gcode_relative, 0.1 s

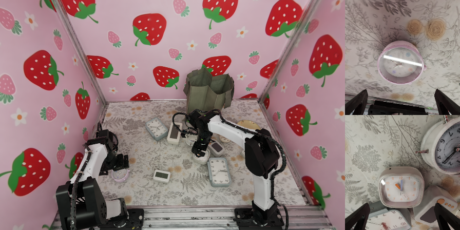R 306 -79 89, 0 0 -100, 90 -43 0, 95. L 192 347 91, 0 -1 -100, 26 -97 1, 95. Camera -135 56 886, 65 2 -76, 0 -100 -2

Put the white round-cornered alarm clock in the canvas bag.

T1 G91 G1 X-0.6 Y-0.4 Z-0.1 A0.0 B0.0 C0.0 S95.2
T2 G91 G1 X0.0 Y0.0 Z0.0 A0.0 B0.0 C0.0 S95.2
